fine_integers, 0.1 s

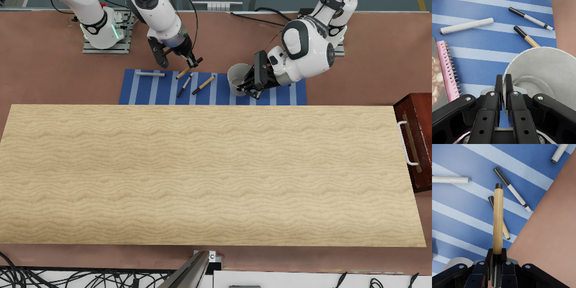R 256 -69 185, -11 26 -96, -92 -40 0, 14. L 343 113 147, -10 -71 -69, -99 0 14, 7. Camera 880 27 1034, -32 -1 -95, -1 100 -1
25560,-6910,18489,-24758,16271,3614,1407,34333,11263,14668,17584,-16635,5985,671

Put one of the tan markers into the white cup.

25559,826,23584,-23630,14688,6915,47,34334,11264,14668,17598,-16625,5972,24
